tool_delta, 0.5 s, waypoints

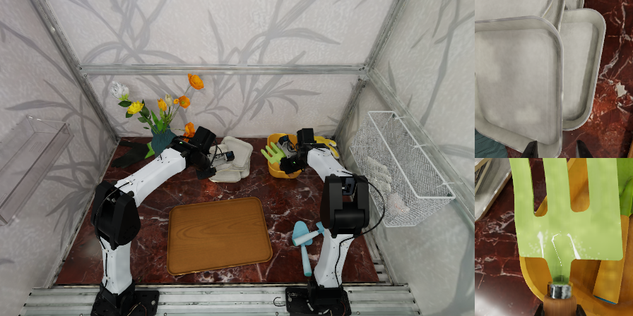R 201 766 603, -29 86 42, 88 7 47, 21. L -102 713 551, 20 88 43, 28 37 -89, 28. Camera 864, 0 76 65, 100 0 0

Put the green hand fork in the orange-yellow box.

R531568507475508525479 L503507513497501502499
